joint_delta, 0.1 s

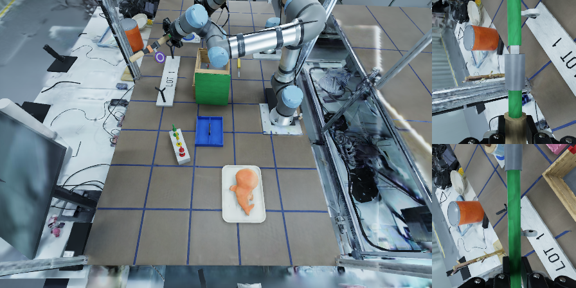R joints 131 -68 61 -91 -135 -193, 553 25 442, 52 -48 -71, -56 44 -70, 12. L joints -80 -98 -92 -42 53 127, 696 190 431, 58 -53 -62, -49 38 -79, 24. Camera 455 1131 1014, -2 -48 -87, -100 -1 3

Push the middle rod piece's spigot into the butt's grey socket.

R502504494502499500488 L500500500500500500476
